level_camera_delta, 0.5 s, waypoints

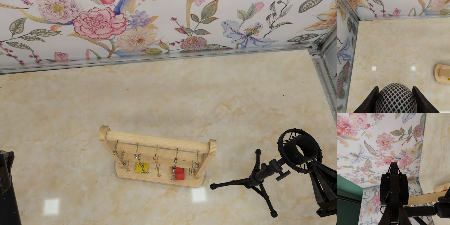R 300 554 113, -54 -1 84, -22 97 -12, 9. L -345 518 124, -7 77 64, 100 2 8, 51. Camera 766, -1 92 39, 100 1 0

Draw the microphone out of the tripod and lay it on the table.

R585500592502569498491 L452613581470480492490
